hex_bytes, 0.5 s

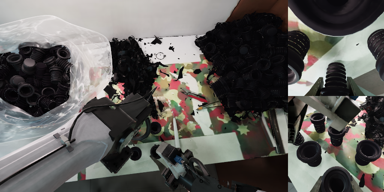R 60 507 38, -69 46 56, 64 1 77, 35. L -76 507 30, -13 98 -15, 76 0 -65, 35. Camera 541, 4 92 40, 100 -4 0

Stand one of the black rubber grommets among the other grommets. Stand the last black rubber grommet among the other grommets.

7EA80A7EA7FD7E87F24EC7F37FF7E98037F88004EC
